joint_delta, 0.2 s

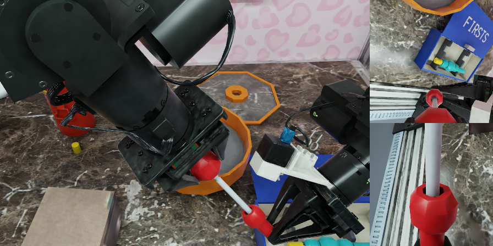R joints 19 77 51 -68 -53 -65, 139 -116 146, -31 74 -59, 91 5 -41, 15. L joints -59 88 92 -66 5 -90, 174 -16 250, 17 -46 -87, 45 -75 49, 35. Camera -56 19 543, 71 -4 -70, -6 -100 0

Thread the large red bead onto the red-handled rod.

R500500500500500500485 L493503495509497493489
